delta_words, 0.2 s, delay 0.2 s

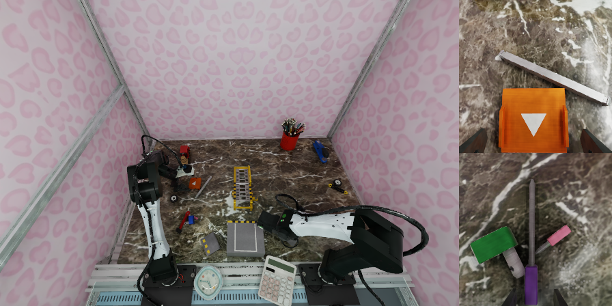R 240 855 288, 31 89 34, 74 0 -67, 35. L -220 850 534, 74 67 -1, -4 2 -100, 87. Camera 876, -1 76 65, 100 2 0

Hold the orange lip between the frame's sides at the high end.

R left 1 down 5 away 4 tipaway 0 close 1 L right 7 down 11 away 1 tipnear 1 ccw 1 tipright 3 close 3
